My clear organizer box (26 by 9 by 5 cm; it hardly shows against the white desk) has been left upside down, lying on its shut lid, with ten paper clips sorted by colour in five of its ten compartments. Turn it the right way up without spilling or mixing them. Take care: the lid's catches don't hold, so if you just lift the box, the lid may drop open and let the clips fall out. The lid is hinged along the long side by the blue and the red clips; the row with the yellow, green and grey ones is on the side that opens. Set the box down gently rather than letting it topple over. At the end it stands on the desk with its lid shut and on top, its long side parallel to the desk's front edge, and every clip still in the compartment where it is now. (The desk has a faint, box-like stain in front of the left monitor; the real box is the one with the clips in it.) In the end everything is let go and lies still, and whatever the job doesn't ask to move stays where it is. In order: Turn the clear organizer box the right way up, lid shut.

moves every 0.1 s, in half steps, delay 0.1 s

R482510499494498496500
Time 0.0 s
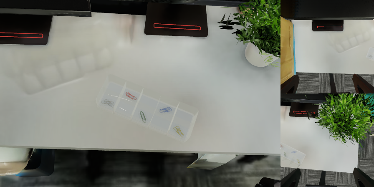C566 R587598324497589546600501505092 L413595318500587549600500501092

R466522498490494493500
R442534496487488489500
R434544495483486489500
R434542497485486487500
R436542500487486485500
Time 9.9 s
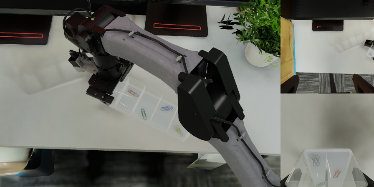C566 R493670328511599494545501589090 L413595318500587549600500501092

R494482506511500511505
R487464509517498519500
R479448515524496530500
R469420520529494542500
R458390525534494552500
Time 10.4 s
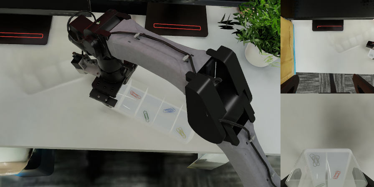C566 R495669326506600497544500590090 L413595318500587549600500501092

R446368530538492563500
R442360532538492565500
R442358532536492565500
R440360530534490564500
R438354530532490564500
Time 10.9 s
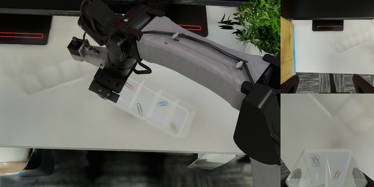C566 R490652327479597510541499591090 L413595318500587549600500501092

R434344530532490564500
R428338531532490566500
R442368526526492552500
R440364528528490554500
R436358532530490556500
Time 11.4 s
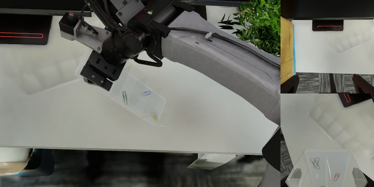C566 R481635329454587517537501593090 L413595318500587549600500501092

R444368530529492550500
R440346532534492558500
R452358529531494550500
R444338532536494559500
R456356529531496550500
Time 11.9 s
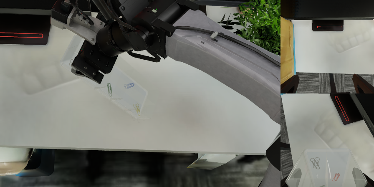C566 R474627332439577520533502594090 L413595318500587549600500501092

R446340532534494556500
R458356527531496550500
R450340529534494558500
R458350525532496552500
R467360520529498546500
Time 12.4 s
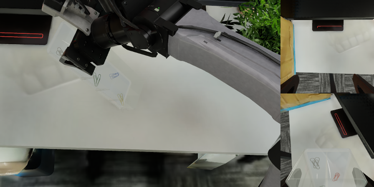C566 R468620334428566523530499596090 L413595318500587549600500501092

R463350519530496554500
R469358516527498550500
R459346515532494560500
R469358512528496552500
R463348511530492560500
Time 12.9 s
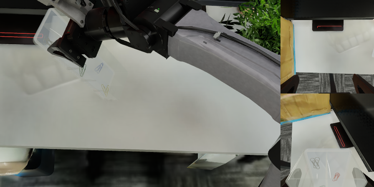C566 R463614336420555524528498596090 L413595318500587549600500501092

R471354510528494554500
R465346508532490562500
R464342506533488568500
R470352504532490560500
R470350502534488564500
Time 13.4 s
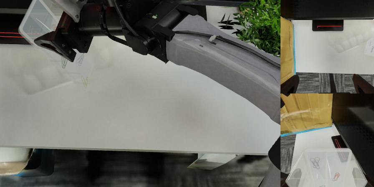C566 R458607337411538523524497597090 L413595318500587549600500501092

R468354500535486569500
R466368496535482575500
R464380494533480578500
R469396490533478578500
R477404486531476576500
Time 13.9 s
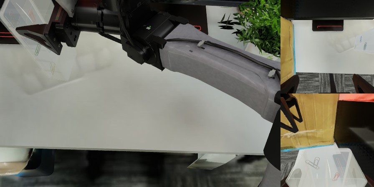C566 R451600337402511518517495598090 L413595318500587549600500501092

R489404479531474576500
R500396472533474576500
R504422476522478564500
R507446482511482549500
R511452485508486537500
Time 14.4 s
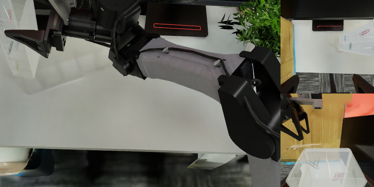C566 R446602336401486506507496600090 L413595318500587549600500501092

R511460491504490528500
R510462495504494524500
R510466499505496520500
R510466501505496520500
R510464503507498519500
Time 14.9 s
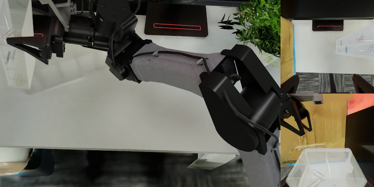C566 R444608336401485502502504600090 L413595318500587549600500501092

R510458503509500521500
R510454503511500521500
R510452503513500521500
R510452505513502521500
R510452505513502521500
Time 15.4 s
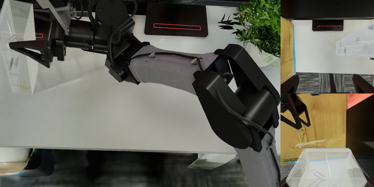C566 R444613336401488502501507600090 L413595318500587549600500501092

R510448505513502521500
R512442505514502523500
R512438503514502523500
R512436503514502523500
R512434503516502523500
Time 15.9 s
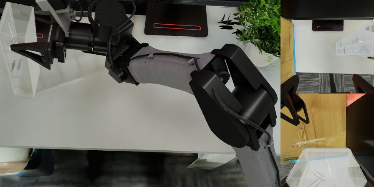C566 R444614337401489502501508600090 L413595318500587549600500501092

R512434503516502523500
R512436501516502523500
R508440499515500521500
R506448496515500517500
R504458496513500515500
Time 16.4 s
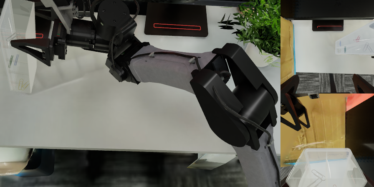C566 R445609337402482502501505600090 L413595318500587549600500501092

R504474496509500509500
R502488498504500504500
hold
hold
hold
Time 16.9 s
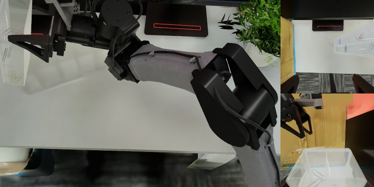C566 R445606337402478501501501600090 L413595318500587549600500501092

hold
hold
hold
hold
hold
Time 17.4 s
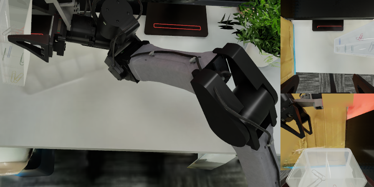C566 R445606337402478501501501600090 L413595318500587549600500501092

hold
R508510497502500502508
R514518495506500506500
R527540492506498506500
R537570491504498504500
R553592490500496498500
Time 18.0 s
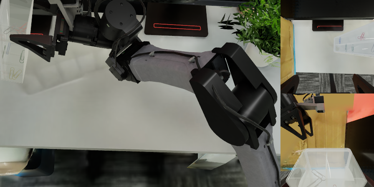C566 R448607337403474500501498600090 L413595318500587549600500501092

R563592488498496494500
R549562487500496496500
R555546486502496494500
R559548482503494488500
R567560481499494484500
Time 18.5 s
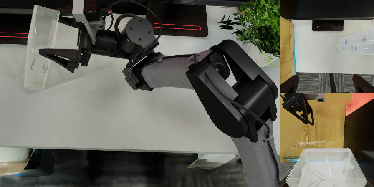C566 R457617337403475500500498600090 L413595318500587549600500501092

R573576485494496472500
R571586483492496465500
R570592479491494459500
R550584475491492463500
R544584473489492461500
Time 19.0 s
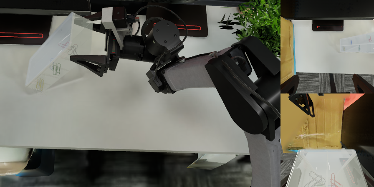C566 R471625338401485501502498600090 L413595318500587549600500501092

R542588473487494459500
R546594471485494455500
R550600471483494453500
R558610468482496445500
R569618463482496439500
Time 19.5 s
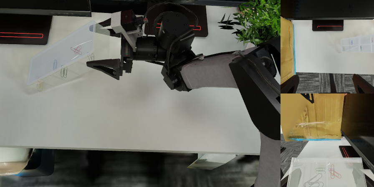C566 R480632339400504502502498600090 L413595318500587549600500501092

R571622459483496433500
R573620457485496431500
R569612459487498431500
R563596462489498431500
R556580468493496433500
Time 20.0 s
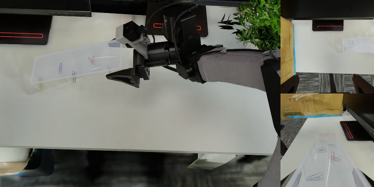C566 R490648338407537502503502600090 L413595318500587549600500501092

R554572472494496435500
R552570474496498442500
R548572473496498446500
R542572473495496454500
R534566474494496464500
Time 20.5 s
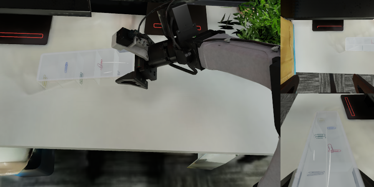C566 R495655340421561505505498600090 L413595318500587549600500501092

R528560472492496471500
R524566470490496475500
R522564467490496477500
R520562467489494479500
R518554467489494483500
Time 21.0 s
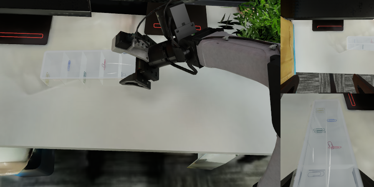C566 R497659341425566506505496600090 L413595318500587549600500501092

R516554465487494483500
R517556463487494483500
R517556463487494483500
R517550463487494485500
R515544463487494487500
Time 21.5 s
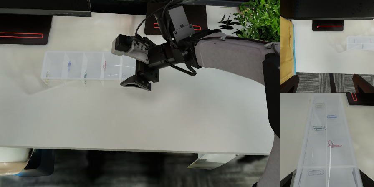C566 R498662341427568506505497600090 L413595318500587549600500501092

R515540461487494487500
R515540463487494487500
R513540463487494487500
R513538463487494487500
R511532463489494489500
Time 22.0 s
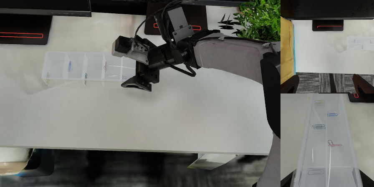C566 R498664340428570505505498600090 L413595318500587549600500501092

R508522468490496493500
R506514474492496497500
R505508484494498500500
R500500494
hold
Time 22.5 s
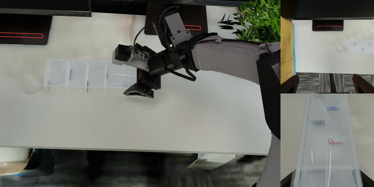C566 R500668336431573501502501600090 L413595318500587549600500501092

R498496498
hold
R498496498
R498496500
R498494502
R496494502
R496494502
R496494502
R496494502500500502514
R498496502
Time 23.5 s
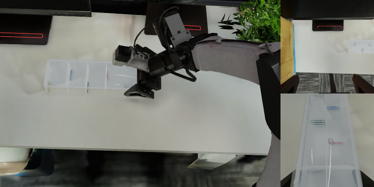C566 R500668336431573500502501600090 L413595318500587549600500501092

R498496502
R500496504
R500498504
R500498504
R497482508504502500500
R497468512
R497458510
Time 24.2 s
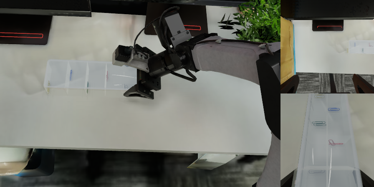C566 R499668335430572499502502600092 L413595318500587549600500501092

R497448510
R497440508506502502500
R497430508506502502500
R497420508508500503500
R497414508506500502500
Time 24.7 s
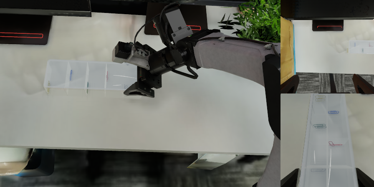C566 R499662336431572499502504600092 L413595318500587549600500501092

R500406504506500500500
R502400502
R512406499
R522416496
R532440494
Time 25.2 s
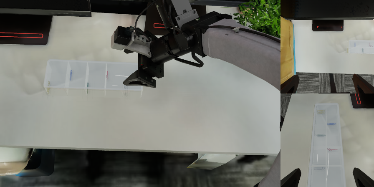C566 R499650336430572500502503600092 L413595318500587549600500501092

R532458496
R532466504
R530470506506498500500
R528468506508496501500
R526466504510496501500
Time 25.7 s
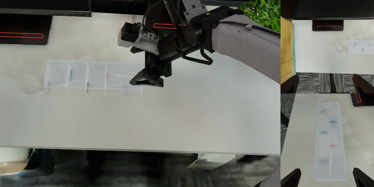C566 R504648335431572497503507600092 L413595318500587549600500501092

R524464506512498503500
R518464505512498503500
R512468505510496503500
R510476503510496501500
R510478503508496501500
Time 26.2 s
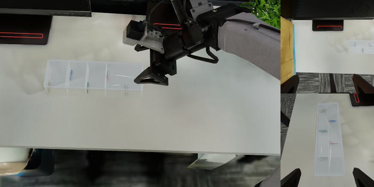C566 R506646335431572498503506600092 L413595318500587549600500501092

R510478505510498501500
R510478505508498501500
R508478505508498501500
R504482504506498500500
R502488504
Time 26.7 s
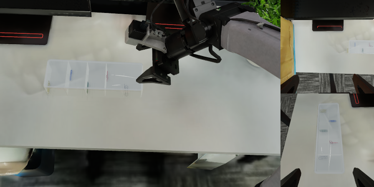C566 R507644335430572499502504600092 L413595318500587549600500501092

R500494504
hold
hold
hold
hold
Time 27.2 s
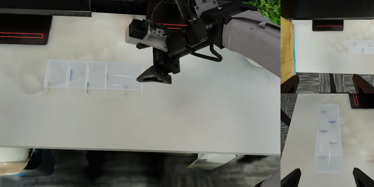C566 R507644335430572499501503600092 L413595318500587549600500501092

hold
hold
hold
hold
hold
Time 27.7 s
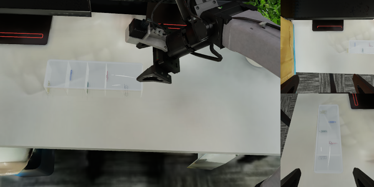C566 R507643335430572499501502600092 L413595318500587549600500501092

hold
hold
hold
hold
hold
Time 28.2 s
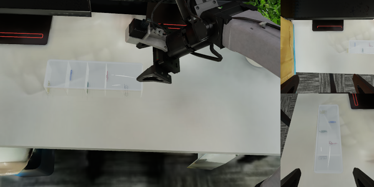C566 R507643335430572499501502600092 L413595318500587549600500501092

done
